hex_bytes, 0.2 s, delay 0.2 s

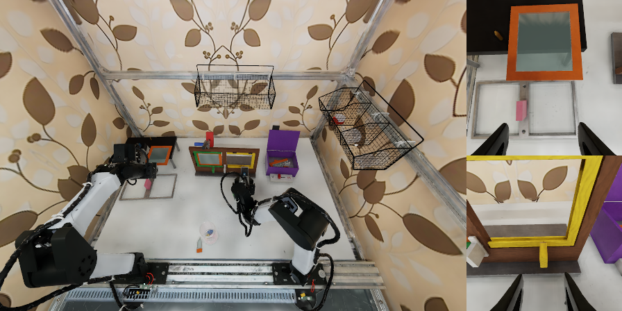R 50 716 444, 5 27 96, 100 -1 -5, 41. L -389 637 433, -4 81 59, 100 4 1, 68. Camera 801, 0 78 63, 100 0 0

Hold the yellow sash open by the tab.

8008008008008008009827E280984890187D97A49A
